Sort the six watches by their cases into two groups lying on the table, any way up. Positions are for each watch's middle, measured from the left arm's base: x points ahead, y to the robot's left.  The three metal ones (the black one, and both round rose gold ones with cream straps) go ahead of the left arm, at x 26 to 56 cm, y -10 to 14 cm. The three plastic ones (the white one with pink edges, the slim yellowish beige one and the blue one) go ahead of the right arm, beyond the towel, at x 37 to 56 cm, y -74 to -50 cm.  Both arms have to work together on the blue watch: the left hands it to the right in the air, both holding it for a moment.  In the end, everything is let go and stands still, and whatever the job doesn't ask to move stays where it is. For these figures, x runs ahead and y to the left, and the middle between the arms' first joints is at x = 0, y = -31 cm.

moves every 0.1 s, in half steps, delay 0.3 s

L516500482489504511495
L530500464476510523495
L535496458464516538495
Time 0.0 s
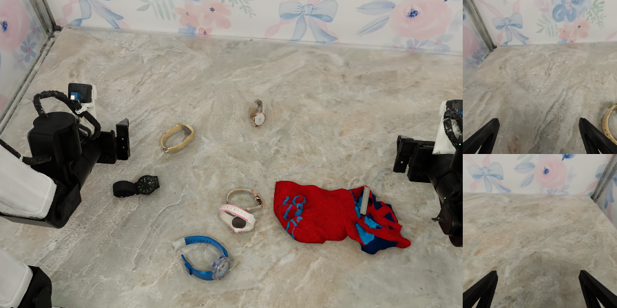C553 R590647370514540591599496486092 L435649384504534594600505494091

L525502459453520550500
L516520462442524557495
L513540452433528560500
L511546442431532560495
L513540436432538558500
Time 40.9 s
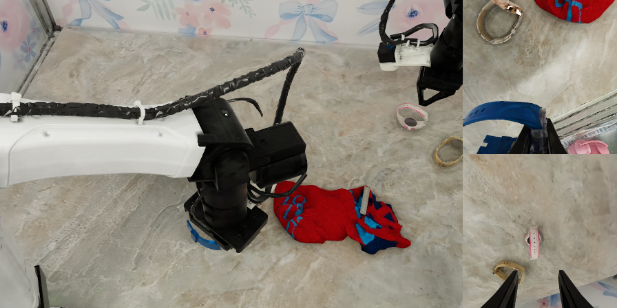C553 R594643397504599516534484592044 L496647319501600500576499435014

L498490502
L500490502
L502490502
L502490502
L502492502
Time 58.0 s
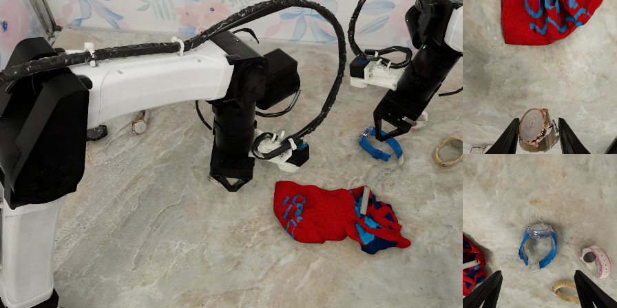C553 R574647380492599509560498580081 L495649351498600498492497400044

L363496550506510499500
L361500550504512500500
L367522548504512502500
L374544543504512502500
L415576528502514502500
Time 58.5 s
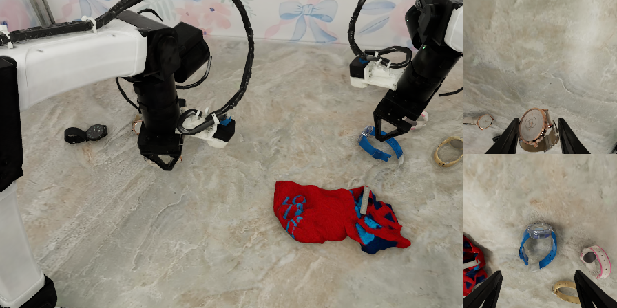C553 R574647380492599509560498580081 L465648362500600499497499400044

L450594520504514502500
L484584516504512502500
L495570513504510502500
L500548514504506502500
L497538510
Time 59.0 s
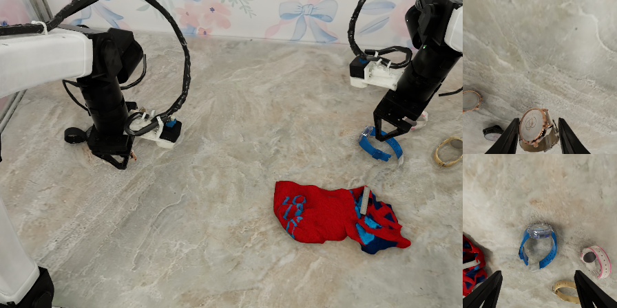C553 R574647380492599509560498580081 L448660366500600498494498400044

L495530505
L494524499
L494518497
L491516495
L491518493496500504519
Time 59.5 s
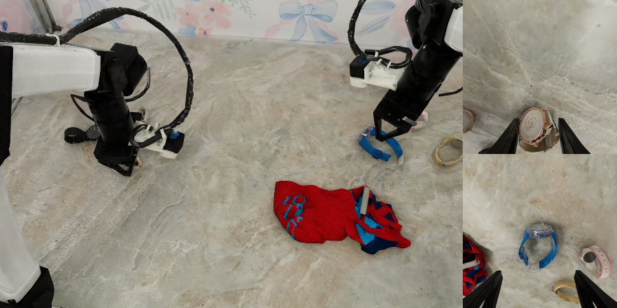C553 R574647380492599509560498580081 L449665368501600502492502400044

L491516493495500505519
L491516493494500503512
L493510495
L496504496
L496500498
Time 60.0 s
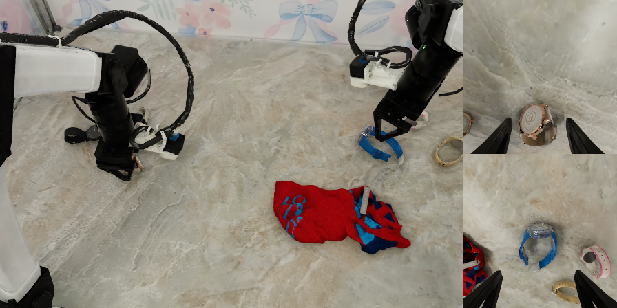C553 R574647380492599509560498580081 L448666368500600501491501400062

L498472498
L498446498
L500404500
L501368506
L500360502
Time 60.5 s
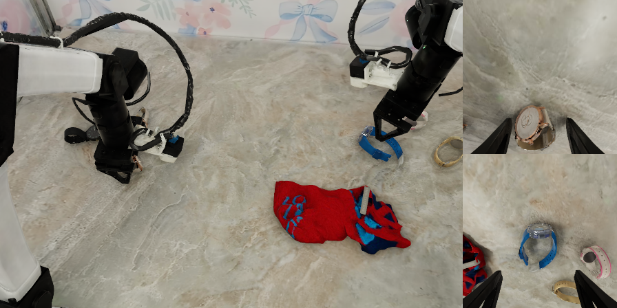C553 R574647380492599509560498580081 L447667367499600499491499400062

L499374492
L496420480
L495456478
L498476482
L499478490
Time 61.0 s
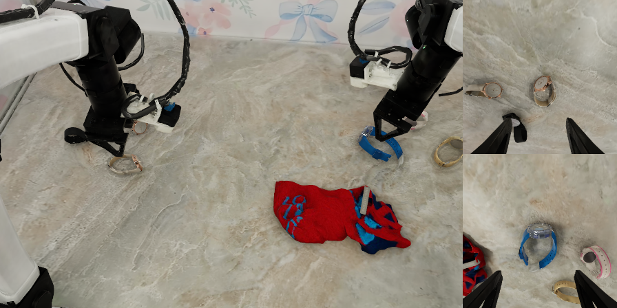C553 R574647380492599509560498580081 L448646370500600501491501400062

L502478498
L502478502
L504480504506500497500
L504488504
L502498502
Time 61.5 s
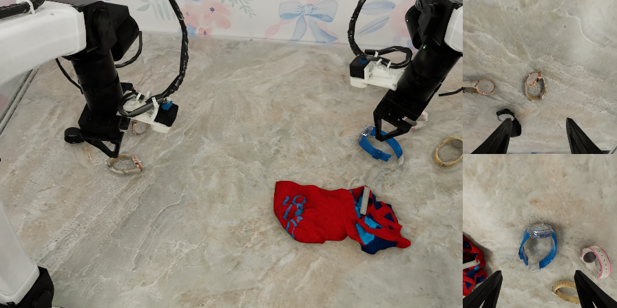C553 R574647380492599509560498580081 L447645367499600498491498400062

hold
L502502502
hold
hold
hold
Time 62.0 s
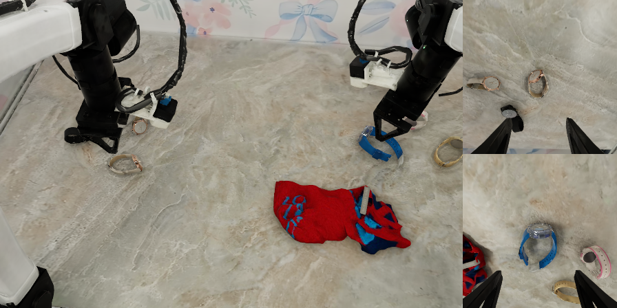C553 R574647380492599509560498580081 L447643367499600500491500400062

hold
hold
hold
hold
hold
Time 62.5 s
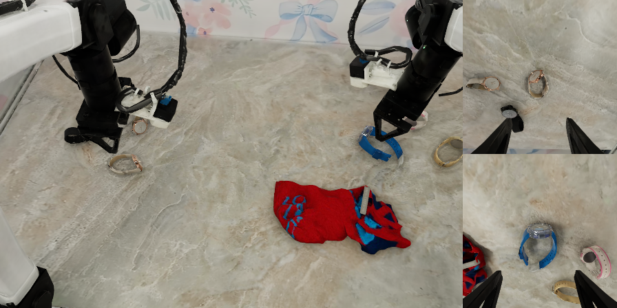C553 R574647380492599509560498580081 L447643368499600500491500400062

hold
hold
hold
hold
hold
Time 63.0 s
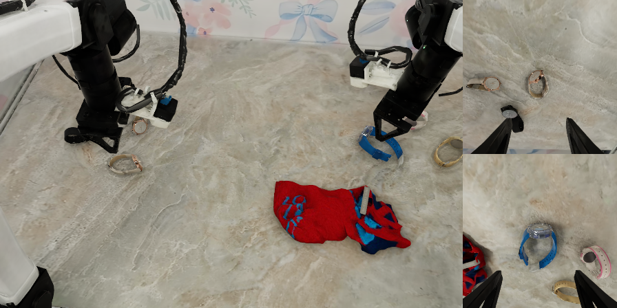C553 R574647380492599509560498580081 L447643368500600500491500400062

done
